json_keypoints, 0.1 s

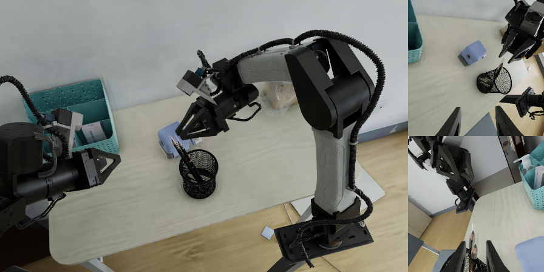R 263 -42 148, -35 93 -14, 82 23 -52, 24. L 205 120 189, 45 -66 -60, -33 -75 58, 40. Camera -122 2 740, 52 -13 -84, -23 -97 0
{"right": {"points": [304.9, -153.0, 165.3, 244.9, -46.9, 159.7, 281.2, -36.8, 136.7]}, "left": {"points": [150.7, 199.0, 260.4, 195.3, 97.4, 205.9, 215.0, 141.8, 171.6]}}

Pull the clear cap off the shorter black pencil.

{"right": {"points": [296.9, -146.6, 153.7, 236.6, -40.7, 149.3, 271.3, -31.2, 123.6]}, "left": {"points": [150.6, 199.1, 260.2, 195.0, 97.4, 205.7, 214.8, 142.1, 171.2]}}
